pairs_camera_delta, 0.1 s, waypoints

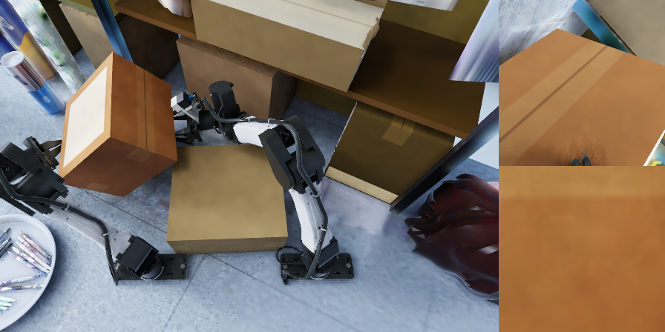R -230 -112 882, -98 17 6, -12 -87 48, 65. L -517 -72 872, 58 -54 61, -45 -84 -31, 0. Camera 890, 1 -49 -87

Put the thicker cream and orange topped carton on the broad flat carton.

R: position x=-1 y=+1 z=-60 rotation rx=+0.6 ry=-4.7 rz=-1.2 grip=-1 | L: position x=+25 y=-21 z=-34 rotation rx=+3.0 ry=+1.6 rz=-1.1
